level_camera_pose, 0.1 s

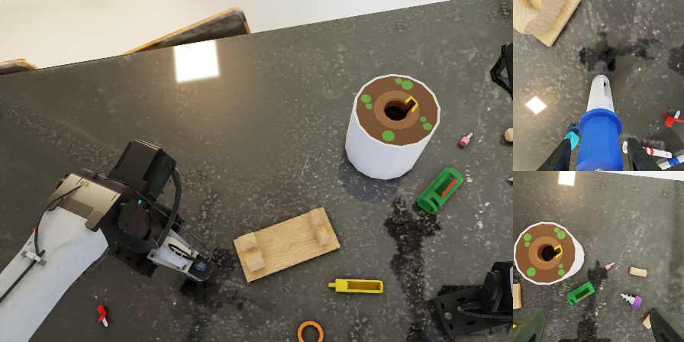R 328 521 358, -11 88 47, 97 -1 24, 92. L -217 703 162, 2 100 1, -48 2 -88, 52. Camera 844, -8 92 38, 100 8 0
R582630339489588547597499524092 L446676291502600501452502412052

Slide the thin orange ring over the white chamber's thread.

L446676291502600501452502412012
